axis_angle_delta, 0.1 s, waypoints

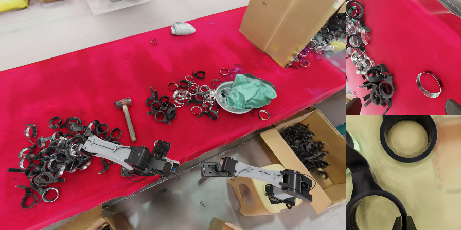R -123 -633 -232, 4 -46 -89, -99 -12 1, 7. L 67 76 157, 55 -40 -73, -63 38 -68, 91. Camera -173 36 978, 48 0 -88, -1 -100 0

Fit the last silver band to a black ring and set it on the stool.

right position: 0.0 0.1 -0.4; rotation: 0.38 0.72 0.59 0.6; gripper: 0.0
left position: 0.0 -0.1 0.1; rotation: 0.53 -0.75 -0.39 0.3; gripper: 9.2
